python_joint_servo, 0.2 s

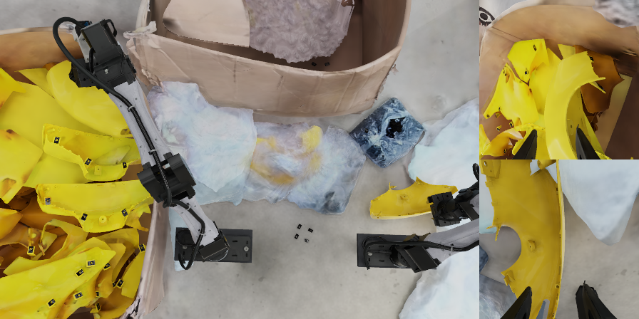R joints -52 125 33 0 0 24, 138 -439 155, 0 1 -100, -97 -24 0, 48. L joints 29 126 128 -58 -35 18, 424 609 545, 14 74 -66, 43 -64 -63, 35. Camera 58 195 1504, 17 1 -99, 3 -100 0
right.servo_j([-0.910, 2.177, 0.582, 0.008, 0.005, 0.425])
right.gripper.move(0.048)
left.servo_j([0.499, 2.193, 2.241, -1.006, -0.616, 0.317])
left.gripper.move(0.035)

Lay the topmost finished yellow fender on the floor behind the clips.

right.gripper.move(0.050)
left.servo_j([0.512, 2.206, 2.186, -0.941, -0.603, 0.351])
left.gripper.move(0.036)
